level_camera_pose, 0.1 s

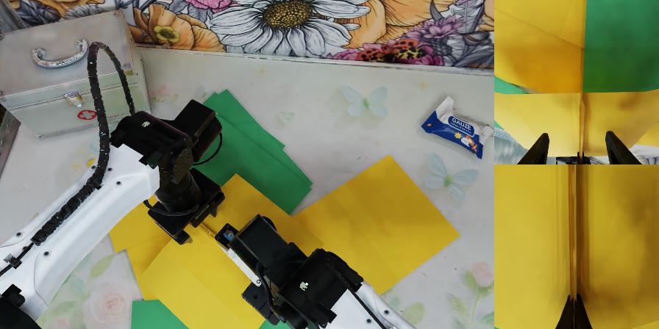R 30 680 84, -18 97 15, 65 1 76, 2. L -83 655 175, 17 97 -17, 66 2 76, 57. Camera 772, 0 92 40, 100 0 0
R507670271482597515565501576002 L479664294517597483566502576057

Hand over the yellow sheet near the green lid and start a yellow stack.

R507670271482597515565500576000 L482669293518597484566500575056
